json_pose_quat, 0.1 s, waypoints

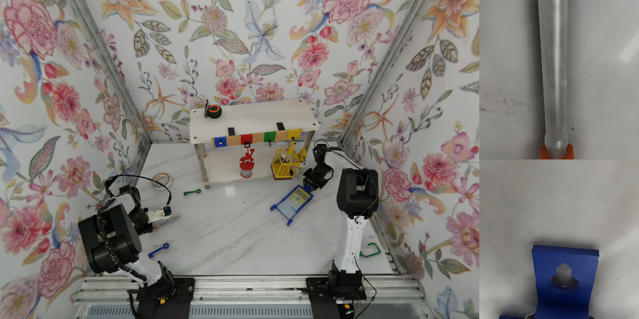R 413 -293 19, -5 18 -98, -74 -67 -8, 29. L 221 427 14, -1 0 -100, -88 -47 1, 16. Camera -110 31 878, 64 1 -77, 0 -100 -1
{"right": {"position": [0.413, -0.293, 0.019], "rotation": [0.071, -0.912, 0.399, 0.060], "gripper": 0.029}, "left": {"position": [0.221, 0.427, 0.014], "rotation": [0.005, 0.859, -0.513, -0.003], "gripper": 0.016}}

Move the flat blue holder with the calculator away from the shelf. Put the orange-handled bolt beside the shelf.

{"right": {"position": [0.399, -0.303, 0.043], "rotation": [0.069, -0.914, 0.394, 0.063], "gripper": 0.000}, "left": {"position": [0.213, 0.412, 0.045], "rotation": [0.020, 0.907, -0.420, -0.015], "gripper": 0.000}}
